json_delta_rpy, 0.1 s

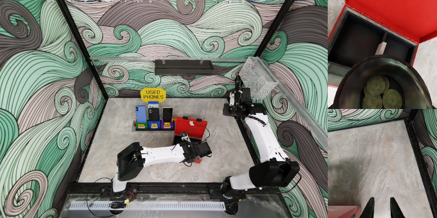R 380 -325 275, 60 -11 -79, -18 -98 0, 23. L 199 -101 121, 51 -19 -84, 17 -93 31, 77. Camera -120 60 894, 64 0 -77, 0 -100 1

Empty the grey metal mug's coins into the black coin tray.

{"right": {"grip": 0.25}, "left": {"position": {"x": 0.3, "y": -0.5, "z": -0.4}, "rotation": {"roll": 0.1, "pitch": 0.0, "yaw": -0.1}, "grip": 0.39}}
